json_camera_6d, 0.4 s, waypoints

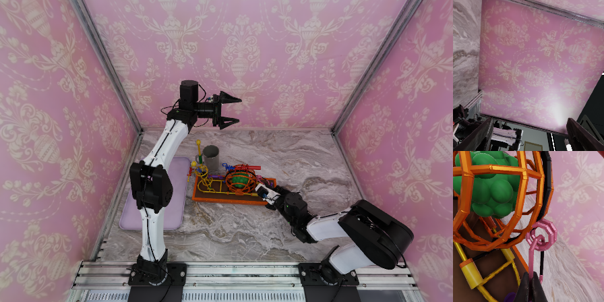R 168 146 863, -42 -52 75, 58 -78 -22, 5. L 37 -148 760, 99 0 12, 7 -79 -61, 78. Camera 882, 0 -63 -78
{"right": {"position": [0.168, 0.146, 0.863], "rotation": [-0.699, -0.345, -0.626, 0.582, -0.784, -0.218], "gripper": 0.005}, "left": {"position": [0.037, -0.148, 0.760], "rotation": [-0.095, -0.618, 0.780, 0.072, -0.786, -0.614], "gripper": 0.078}}

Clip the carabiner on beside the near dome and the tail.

{"right": {"position": [0.179, 0.154, 0.846], "rotation": [-0.700, -0.344, -0.626, 0.580, -0.786, -0.216], "gripper": 0.015}, "left": {"position": [-0.048, -0.187, 0.763], "rotation": [-0.298, -0.655, 0.695, 0.053, -0.738, -0.673], "gripper": 0.078}}
